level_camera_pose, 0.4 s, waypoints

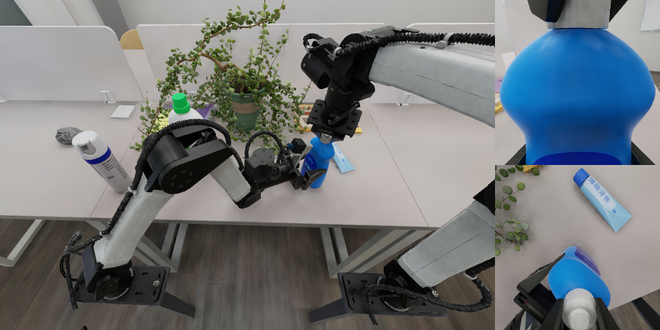R 200 360 398, 15 94 31, 88 1 -47, 28. L 195 462 397, 94 -3 33, 33 -1 -94, 72. Camera 548, -1 77 64, 100 1 0
R550590349515594531588501453028 L549616349594497533533499406072

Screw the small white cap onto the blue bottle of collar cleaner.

R551591347532594511544495410023 L549615349594497533533500406032
